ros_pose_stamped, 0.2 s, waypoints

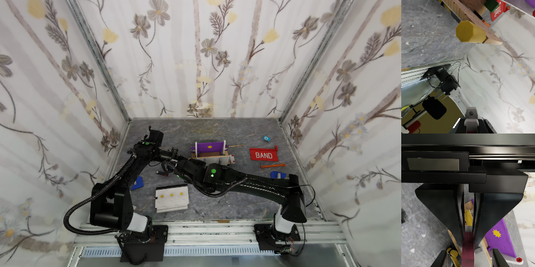R 237 95 229, 72 25 -65, 70 -31 65, 41. L 260 111 211, -3 -91 -42, 68 -33 65, 11. Camera -127 63 893, 64 -2 -77, -1 -100 1
right_pose: {position: {x: 0.2372, y: 0.0953, z: 0.2295}, orientation: {x: 0.707, y: 0.571, z: 0.392, w: 0.142}}
right_gripper: {position: 0.0411}
left_pose: {position: {x: 0.2598, y: 0.1109, z: 0.2114}, orientation: {x: 0.788, y: 0.301, z: -0.209, w: 0.495}}
left_gripper: {position: 0.0110}

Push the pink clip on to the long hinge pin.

right_pose: {position: {x: 0.2353, y: 0.0927, z: 0.2291}, orientation: {x: 0.712, y: 0.566, z: 0.389, w: 0.147}}
right_gripper: {position: 0.0415}
left_pose: {position: {x: 0.2648, y: 0.1159, z: 0.2027}, orientation: {x: 0.796, y: 0.311, z: -0.193, w: 0.481}}
left_gripper: {position: 0.0000}
